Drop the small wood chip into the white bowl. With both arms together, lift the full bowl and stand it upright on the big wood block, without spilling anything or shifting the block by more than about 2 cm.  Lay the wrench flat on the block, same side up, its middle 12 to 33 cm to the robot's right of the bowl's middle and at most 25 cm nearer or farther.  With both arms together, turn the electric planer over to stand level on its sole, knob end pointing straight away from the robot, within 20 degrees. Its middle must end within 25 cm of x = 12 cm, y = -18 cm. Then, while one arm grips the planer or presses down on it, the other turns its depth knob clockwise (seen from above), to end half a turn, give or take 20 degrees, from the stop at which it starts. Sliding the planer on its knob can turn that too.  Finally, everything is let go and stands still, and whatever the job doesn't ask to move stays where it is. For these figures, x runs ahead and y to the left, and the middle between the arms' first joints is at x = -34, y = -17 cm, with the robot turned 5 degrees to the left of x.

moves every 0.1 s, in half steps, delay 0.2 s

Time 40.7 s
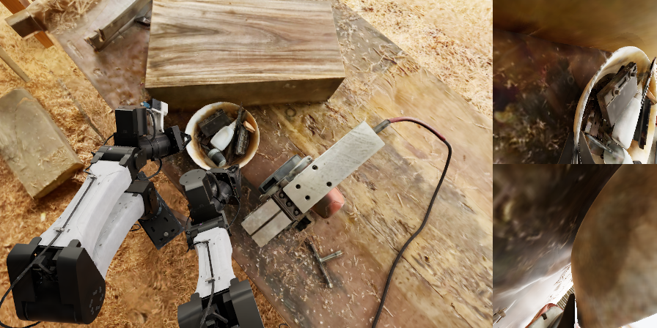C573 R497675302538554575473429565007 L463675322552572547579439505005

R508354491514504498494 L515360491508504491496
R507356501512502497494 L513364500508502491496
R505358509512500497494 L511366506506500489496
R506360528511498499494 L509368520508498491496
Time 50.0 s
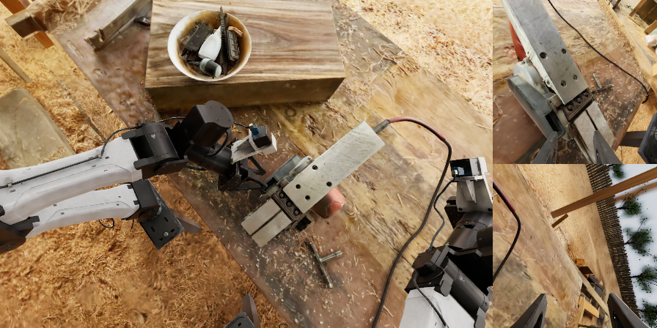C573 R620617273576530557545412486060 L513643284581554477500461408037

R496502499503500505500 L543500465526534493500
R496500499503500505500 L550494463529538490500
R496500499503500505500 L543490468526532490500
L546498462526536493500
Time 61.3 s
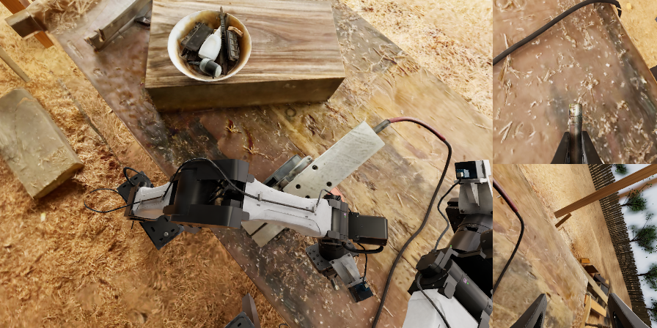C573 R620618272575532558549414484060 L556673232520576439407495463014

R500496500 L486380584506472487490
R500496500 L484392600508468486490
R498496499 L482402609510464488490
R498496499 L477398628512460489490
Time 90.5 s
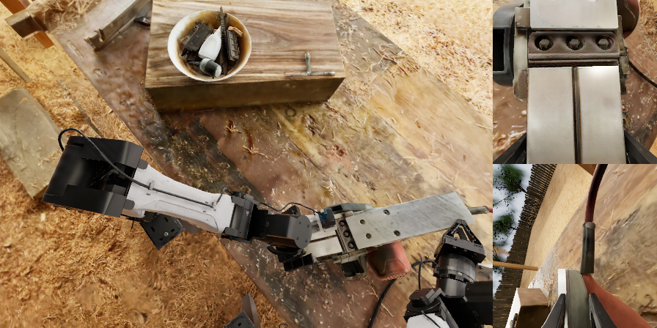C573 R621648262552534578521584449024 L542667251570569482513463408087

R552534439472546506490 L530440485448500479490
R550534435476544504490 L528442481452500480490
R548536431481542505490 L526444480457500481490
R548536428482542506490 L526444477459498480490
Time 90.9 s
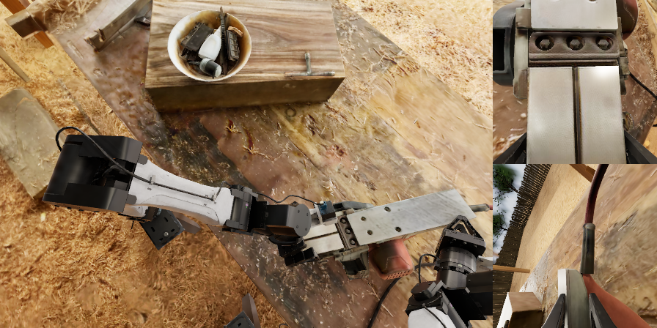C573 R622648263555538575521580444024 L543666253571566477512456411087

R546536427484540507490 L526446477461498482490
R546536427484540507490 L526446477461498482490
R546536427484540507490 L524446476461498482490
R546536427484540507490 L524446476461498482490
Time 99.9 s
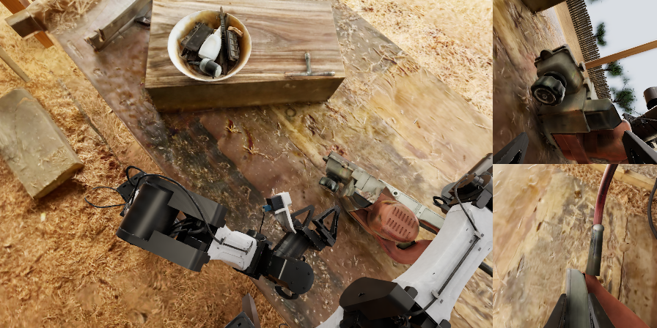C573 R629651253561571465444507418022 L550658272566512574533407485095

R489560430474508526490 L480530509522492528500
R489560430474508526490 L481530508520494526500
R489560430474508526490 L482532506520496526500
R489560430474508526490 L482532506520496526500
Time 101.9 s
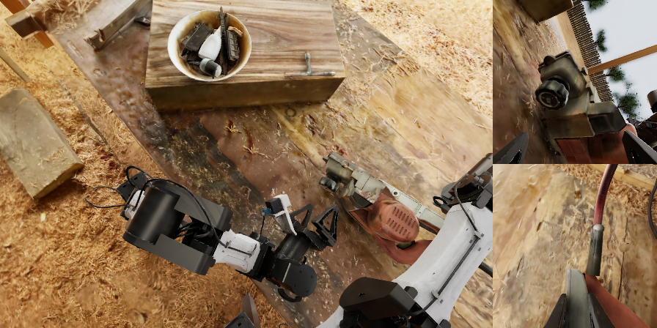C573 R629651253561571465444507418022 L549659273563511577535408484095

R489560430474508526490 L483530505518496525500
R489560430474508526490 L483530505518496525500
R489560430474508526490 L486526504515498523500
R489560430474508526490 L488518506513498518500
R489560430474508526490 L491510505508498512500
R489560430474508526490 L492510504507500511500
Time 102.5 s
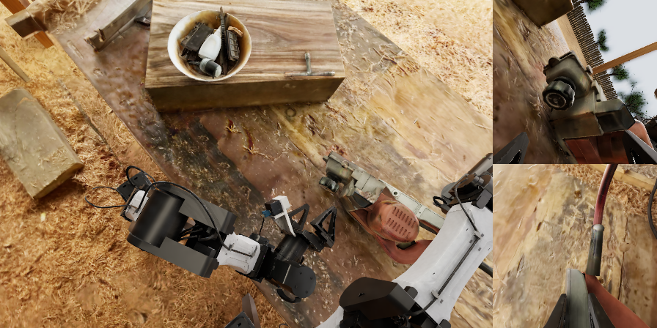C573 R629651253561571465444507418022 L548661273561511578541411481095

R489560430474508526490 L493510505505500509500
R489560430474508526490 L495510503504500508500
R489560430474508526490 L509520528499500502493
R489560430474508526490 L523528552494502495493
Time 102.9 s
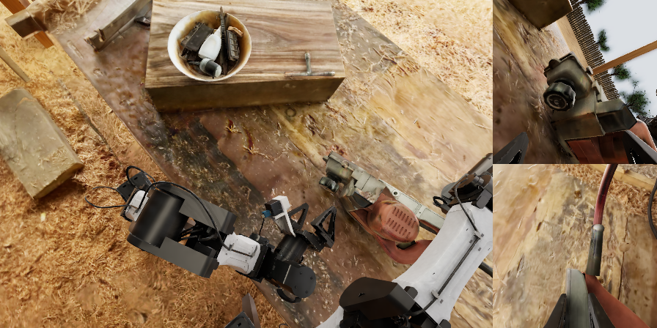C573 R629651253561571465444507418022 L548662273561511579542412479095

R489560430474508526490 L534534566490504490490
R489560430474508526490 L529526557492504491494
R489560430474508526490 L530516542493506492500
R489560430474508526490 L531510528497510495500
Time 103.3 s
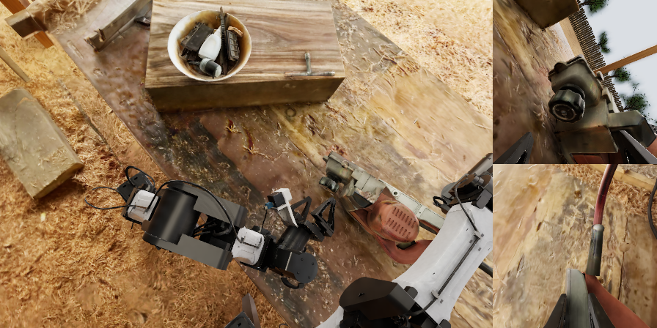C573 R629651253561571465444507418022 L551666280559511580541410482084

R489560430474508526490 L533510526497508497500
R491560431474508526490 L528506525498506499500
R489560430474508526490 L525504523498506499500
R491560431474508526490 L522504518498506499500
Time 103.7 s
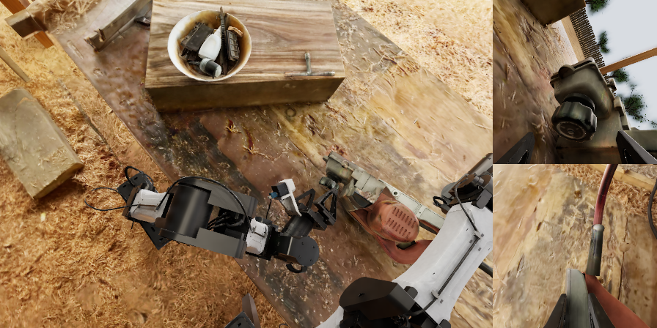C573 R629651253561571465444507418022 L554668285560512579539409484083

R489560430474508526490 L522506518
R489560430474508526490 L521506519
R489560430474508526490 L519504518
R489560430474508526490 L519506518
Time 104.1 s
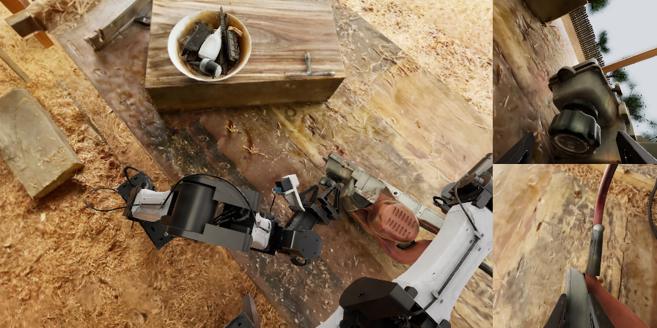C573 R629651253561571465444507418022 L556669287561512578538409484083

R489560430474508526490 L517506517
R489560430474508526490 L514504514
R489560430474508526490 L511502509
R491560431474508526490 L508500506500504500493
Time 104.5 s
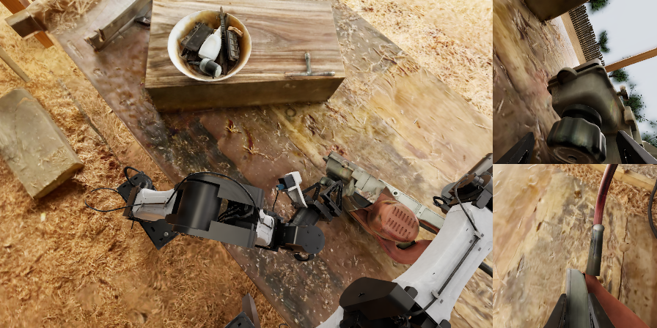C573 R629651253561571465444507418022 L558670290561512578538409484083

R491560431474508526490 L508500506500504500493
R489560430474508526490 L506500505500504500486
R491560431474508526490 L506500505500504500486
R489560430474508526490 L506502505500502500486
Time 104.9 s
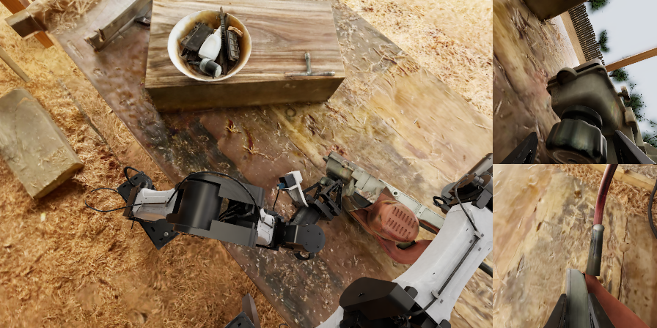C573 R629651253561571465444507418022 L559670290562512578538409484074

R489560430474508526490 L505502507500502500486
R491560431474508526490 L505502507500502500486
R491560431474508526490 L505500507500502500486
R489560430474508526490 L505500507500502500486
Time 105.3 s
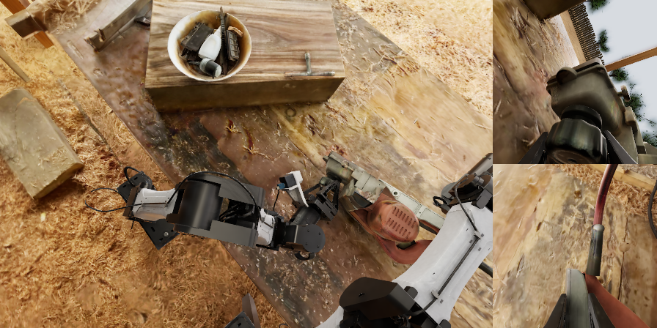C573 R629651253561571465444507418022 L559670290562512578538409484053

R488560432474508526490 L505500507500502500493
R491560431474508526490 L505500507500502500493
R489560430474508526490 L505500507500502500493
R489560430474508526490 L505500507
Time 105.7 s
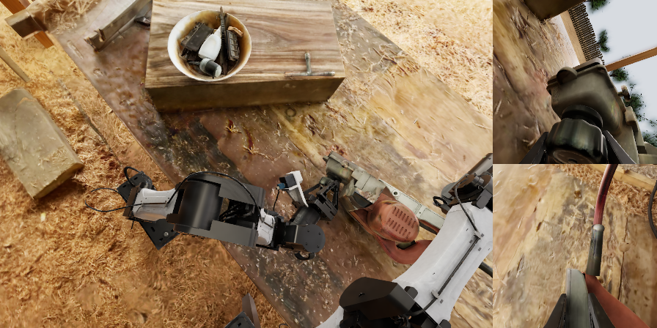C573 R629651253561571465444507418022 L559670290562512578538409484053

R491560431474508526490 L505500507
R490560433474508526490 L503500505
R490560433474508526490 L503500505
R490560433474508526490 L502500504
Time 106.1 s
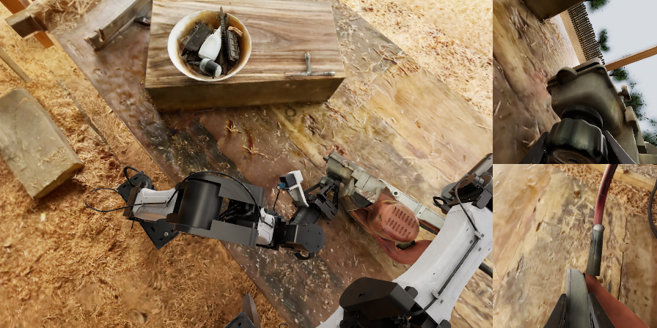C573 R629651253561571465443507418022 L559670290562512578539409484053

R490560433474508526490 L502500504
R491560434474506526490 L502500504
R491560434474506526490 L502500504
R493544451481506518490 L506494505496500505490
R495530468487504513490 L511488506494502513490
R498516483494502508530 L515484507492502519490
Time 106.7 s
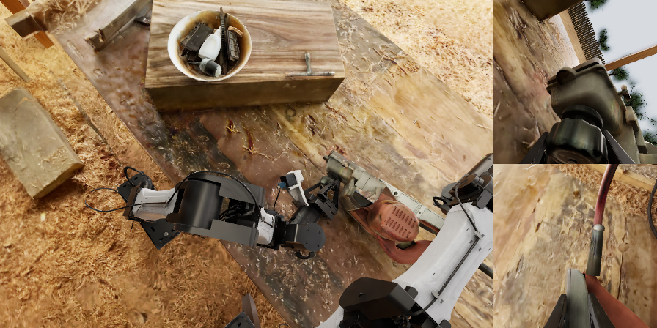C573 R629651252561571464443507418022 L559670290562512577539409483053

R501502498500500500530 L516478505490502522490
R501502498500500500523 L519474502488504524490
R500502500500500500505 L520472503487504523490
R482482509500488510500 L516476503487504516490
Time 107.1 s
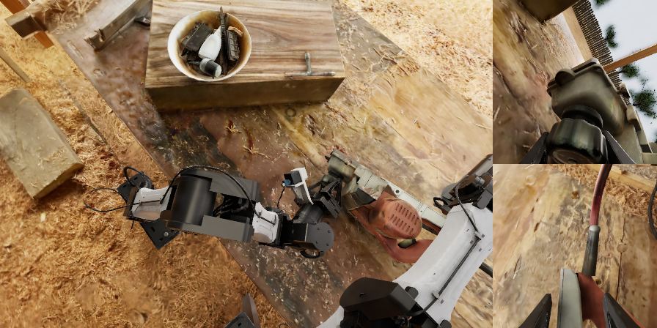C573 R629652252560571464443506418051 L560670291560518578547413484053

R464462520498474519500 L513482500489504507490
R455454515500460523500 L508488499490504500490
R449452506500452523500 L507490498491504498490
R451460491499446520500 L507490498491504498490
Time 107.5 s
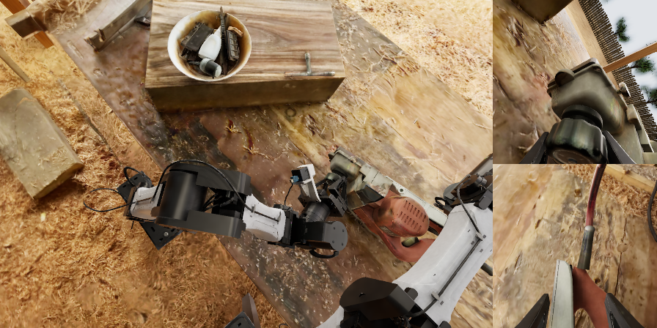C573 R628651253559573466448503415055 L562667292557526578556418486053

R466464491504444511500 L507490498491504498490
R479480491507442508500 L506490499491504498490
R488488490507440508500 L506490499493504497490
R493490487508440506500 L506490499493504497490
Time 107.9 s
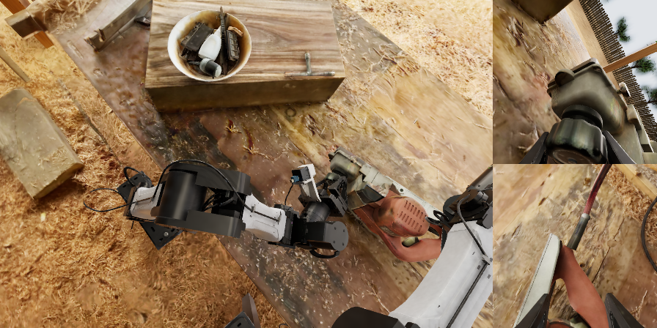C573 R618646250557579478471495404055 L562667292557526578556419486053

R491486485508440506500 L506490499493504497490
R486484489509438505500 L506490499493504497490
R486482492509438505500 L506490499493504497490
R483486492506438502500 L506490499493504497490
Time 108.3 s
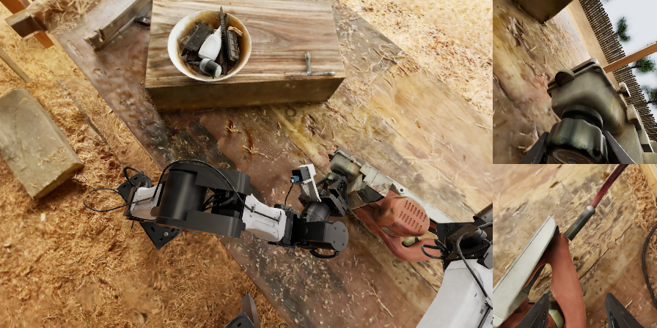C573 R615646244555583493498493400055 L562667292557526578556419486053

R482488493506436499500 L506490499493504497490
R479492494505436497500 L507490498493504497490
R481492495506436492500 L506490499493504497490
R486490499506438487500 L506490499493504497490
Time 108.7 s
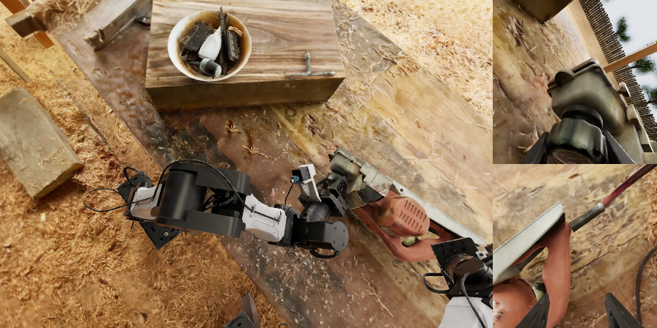C573 R612645240551585508525494403055 L562667292557526578556419486053

R488490503505438481500 L507490498493504497490
R492490507506438477500 L506490499493504497490
R494490508507438472500 L507490498493504497490
R495488509508440468500 L506490499493504497490
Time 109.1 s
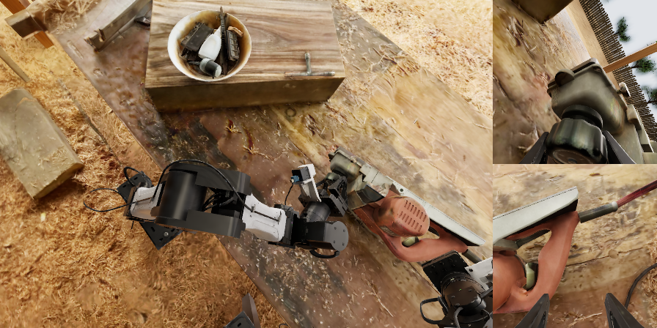C573 R608647236550584521550491414055 L562667292557526578556419486053

R495486509508440468500 L506490499493504497490
R496482512509440466500 L507490498493504497490
R496482512509440466500 L506490499493504497490
R493484512509440466500 L506490499493504497490
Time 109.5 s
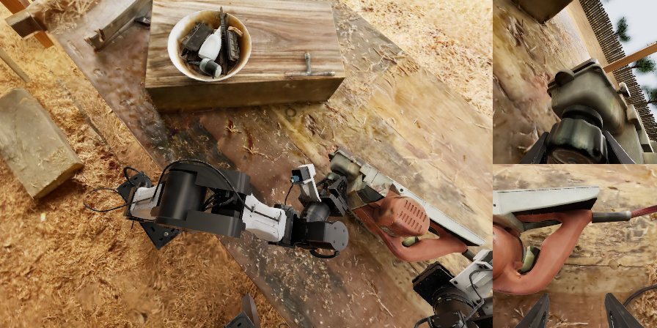C573 R606649234551580533570485430055 L562667292557526578556419486053

R490484512509440466500 L507490498493504497490
R490484512509440463500 L507490498493504497490
R489486514509440461500 L507490498493504497490
R487488516507442459500 L506490499493504497490
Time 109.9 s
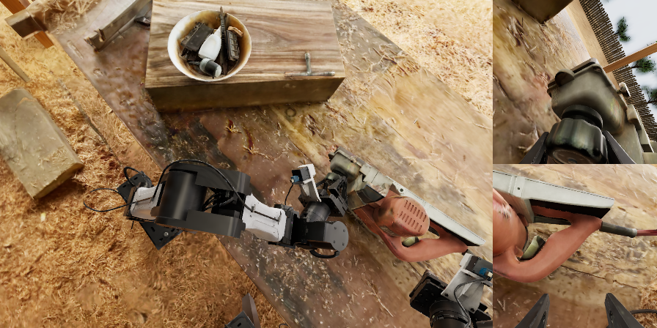C573 R606650233550574544581477447055 L562667292557526578556419486053

R489486517507444457500 L506490499493504497490
R489486517506446454500 L506490499493504497490
R491486518506448451500 L507490498493504497490
R491488518506452448506 L507490498493504497490
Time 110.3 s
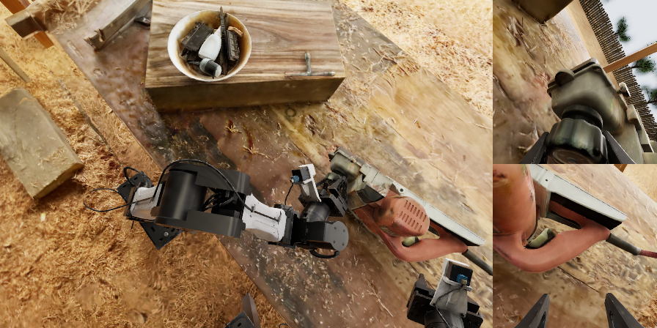C573 R605652232548567557588462470055 L562667292557526578556419486053

R492486519505452445506 L507490498493504497490
R495488519505454445506 L507490498493504497490
R496488517505456445500 L507490498493504497490
R496494517504456447500 L506490499493504497490
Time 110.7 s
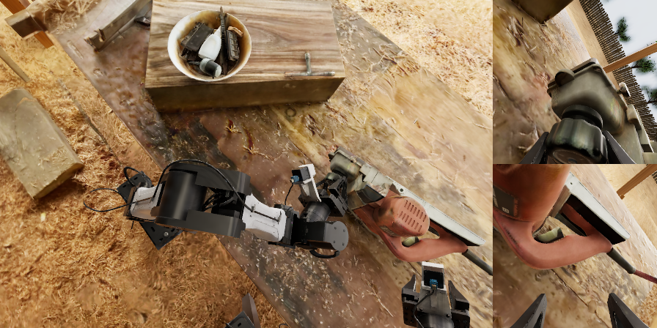C573 R604654232548558566582444489061 L562667292557526578556419486053

R492504517503458448500 L507490498493504497490
R490508515503458448505 L507490498493504497490
R489506514503458448505 L507490498493504497490
R492502514503456448505 L506490499493504497490
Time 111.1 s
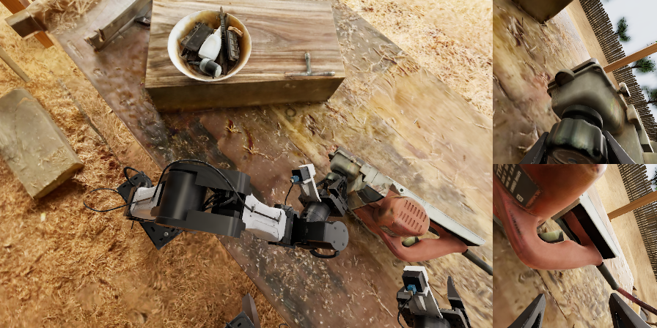C573 R604655234549548573567426503064 L562667292557526578556419486053

R489502514503456448500 L507490498493504497490
R486498512504466463500 L507490498493504497490
R481496511506476477500 L507490498493504497490
R482492509506484487500 L506490499493504497490
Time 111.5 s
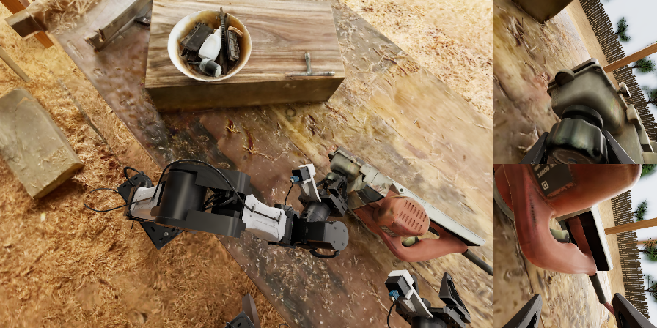C573 R605657234545539580548413515069 L562667292557526578556419486053

R485496506506488492500 L507490498493504497490
R483502505507490498500 L506490499493504497490
R482504503507490501500 L506490499493504497490
R482506503506492502500 L507490498493504497490
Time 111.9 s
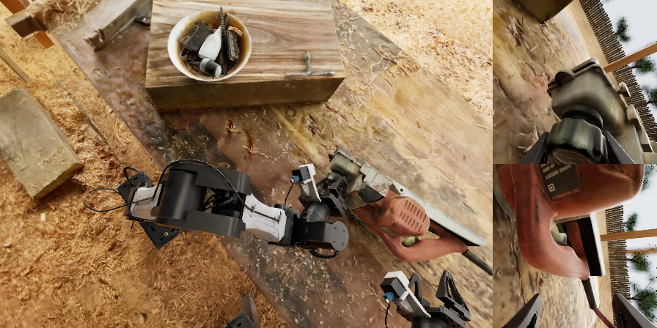C573 R605656235545535582539410517069 L562667292557526578556418486053

R480508502505492504500 L507490498493504497490
R482510501505492504500 L507490498493504497490
R483508502505492504500 L507490498493504497490
R483510502506492505500 L507490498493504497490
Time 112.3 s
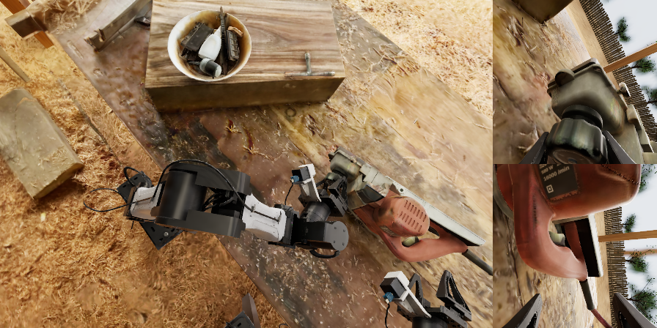C573 R605655235544534583537409517069 L562667292557526578556418486053

R483510502506492505500 L506490499493504497490
R483510502506492505500 L507490498493504497490
R483508502506494505500 L507490498493504497490
R483508502506494505500 L506490499493504497490
R483508502506494505500 L506490499493504497490
R483508502506494505500 L507490498493504497490
R483508502506494505500 L505490497493504497490
R483508502505494507500 L507490498493504497490
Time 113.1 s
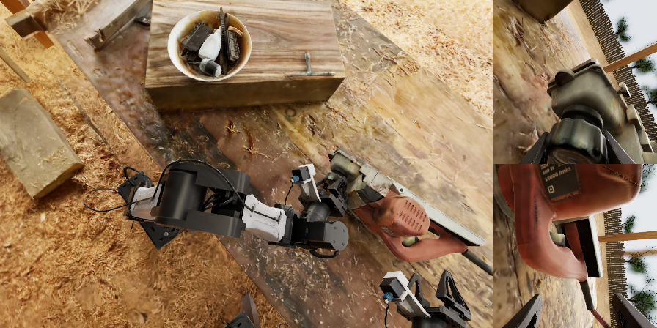C573 R605655235544534583537409517069 L562667292557526578556418486053

R483508502505494507500 L506490499493504497490
R483508502505494507500 L507490498493504497490
R483508502505494507500 L505490497493504497490
R483508502505494507500 L507490498493504497490
R483508502505494507500 L506490499493504497490
R484508500505494507500 L507490498493504497490
R488506498505496504500 L505490497493504497490
R494504501 L505490497493504497490
R497502500 L506490499493504497490
L507490498493504497490
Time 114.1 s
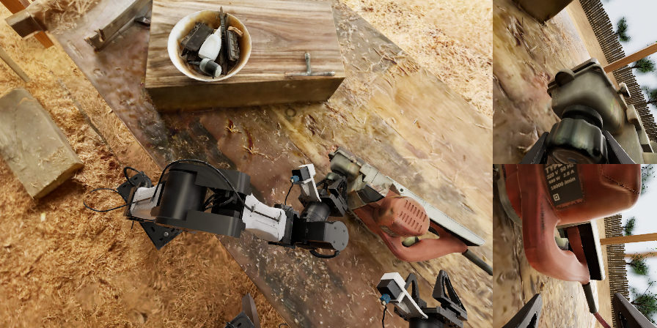C573 R603656236542533584538409517069 L562667292557526578556418486053

L507490498493504497490
R501512508503490490500 L507490498493504497490
R502524514502482478500 L505490497493504497490
R502536520502474468500 L506490499493504497490
R501532521503472458500 L507490498493504497490
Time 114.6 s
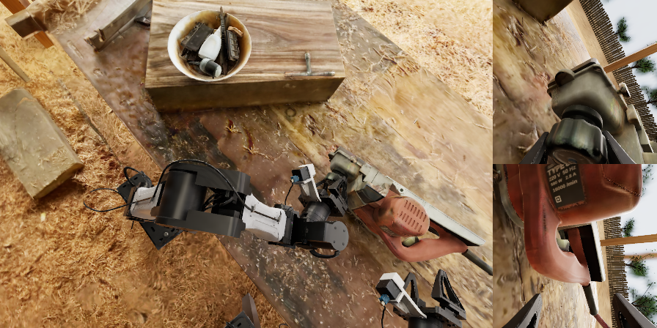C573 R603657236540532586537409517069 L562667292557526578556418486053

R506518531504476460500 L507490498493504497490
R510504536503482464500 L505490497493504497490
R511496540504486470500 L505490497493504497490
R512486533502490476500 L506490499493504497490
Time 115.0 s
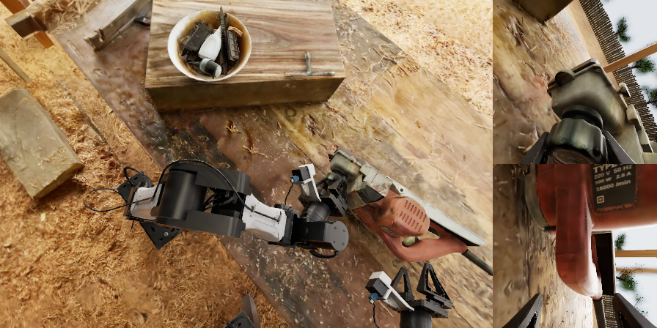C573 R603666239534527590525405519069 L562667292557526578556418486053

R515484533502492481500 L506490499493504497490
R516486528501496486500 L505490497493504497490
R516492528502496488500 L504490498493504497490
R513498528501498493500 L505490497493504497490
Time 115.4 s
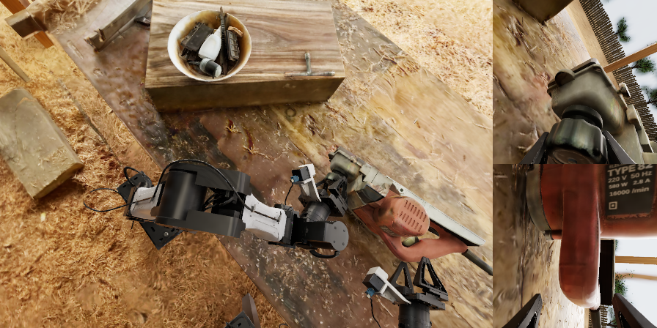C573 R604667242532524591517403519069 L562667292557526578556418486053

R516496525501500493500 L505490497493504497490
R518494525501502493500 L505490497493504497490
R520496523499502494500 L507490498493504497490
R517496517499504494500 L505490497493504497490
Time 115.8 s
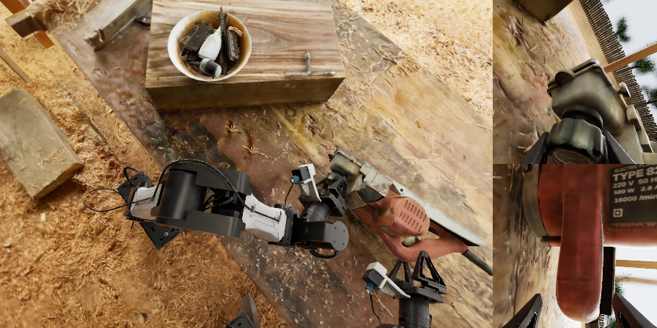C573 R604667245530523592515403519069 L562667292557526578556418486053

R517494511499504494500 L504490498493504497490
R515494507500504497493 L504490498493504497490
R514496508500504497493 L505490497493504497490
R514496508500504497486 L505490497493504497490
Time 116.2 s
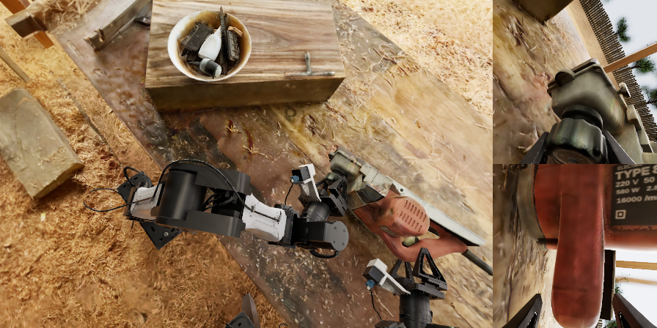C573 R605667247530523593514403519068 L562667292557526578556418486053

R514496508500504497486 L507490498493504497490
R514496508498504496486 L504490498493504497490
R514496508498504496486 L505490497493504497490
R512496507498504496486 L504490498493504497490
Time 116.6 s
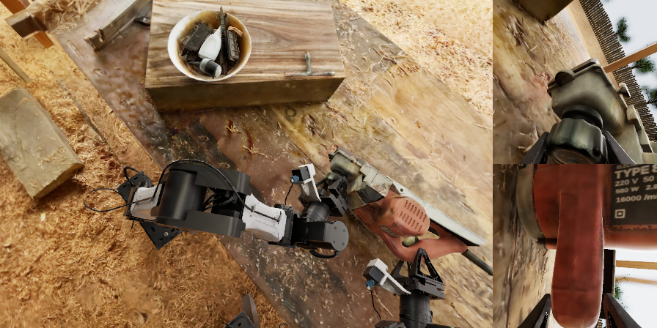C573 R605667247531522593514403519050 L562667292557526578556418486053

R512496507500502497486 L507490498493504497490
R512498507500502497486 L505490497493504497490
R512496507500502497493 L505490497493504497490
R512496507500502497493 L507490498493504497490
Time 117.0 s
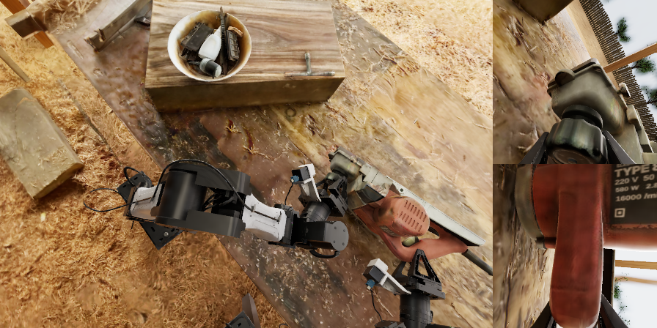C573 R605667247531522592514403519037 L562667292557526578556418486053

R512498507500502497493 L506490499494504498490
R512498507 L505490497493506499490
R512496507 L505490497494504498490
R512498507 L505490497493504497490
R512498507 L504490498494504498490
R512498507 L506490499494504498490
R512498507 L506490499494504498490
R512498507 L505490497494504498490
R514488508495502503490 L510484503494504501490
R514480508490502510490 L514478511495502503490
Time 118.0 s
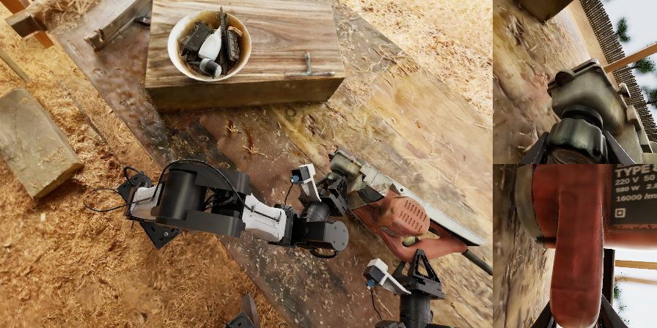C573 R605667247531522592513403519037 L562667292557526578556418487053

R514474511485502516490 L514472514492502507490
R510472513480502522490 L513466516491502508490
R506458512477504525490 L510452516485504506490
R503446512475506528490 L507440516482504503490
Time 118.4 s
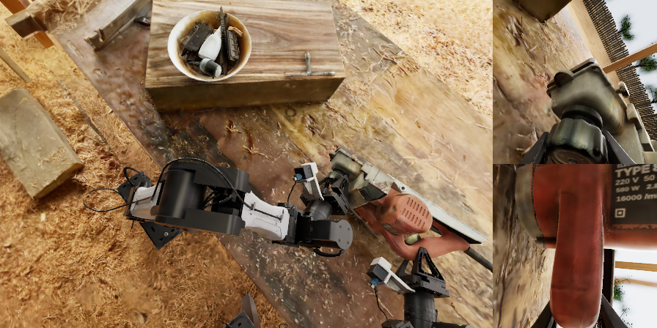C573 R607666248530527592515404523037 L563667293556530577559420488053

R497430513472506526490 L503428518478504502490
R493414515471506523490 L499418517476502504490
R482412509473510524490 L492416517478504505490
R469412503476514524490 L486412517481506505490
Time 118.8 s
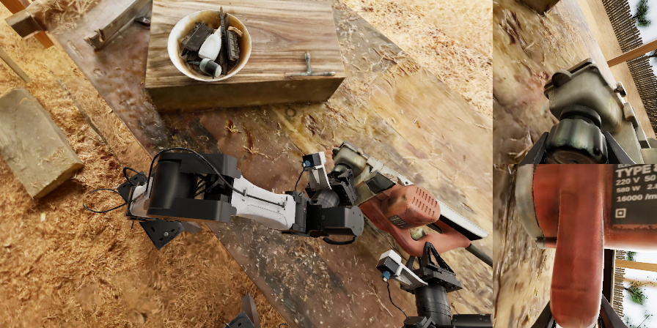C573 R608663250528540587525409534037 L565665295557540572564423493052

R456412498478518524490 L482412519482512503490
R448410494481522523490 L482408522485516503490
R441410494487526523490 L486408524488520503490
R437410496492530522490 L489406527492522504490
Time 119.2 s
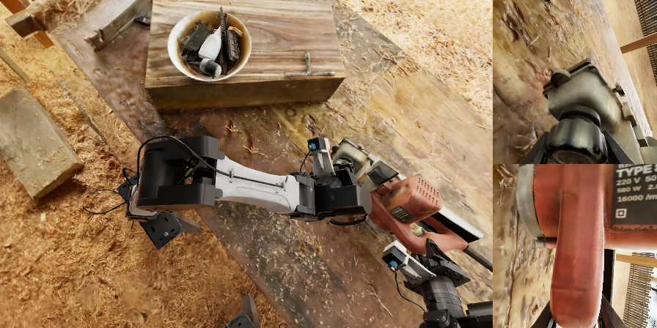C573 R605659251526560575540422548037 L565663298556559558572431501052

R436412497497530520490 L492406529495524503490
R436414500499532520490 L495408529496526502490
R435416501505532519490 L494412526499528502490
R435420504508532519490 L494414526499528502490
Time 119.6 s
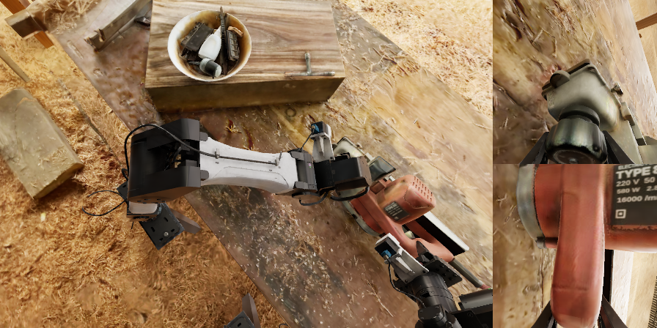C573 R596655249527573562556435551036 L563663301555572542580440499051

R434424506509532520490 L496416525500530503490
R435430507512534520490 L498418524502530504490
R438432510513536518490 L506418525503532503490
R443432513514536514486 L514422524503534500490
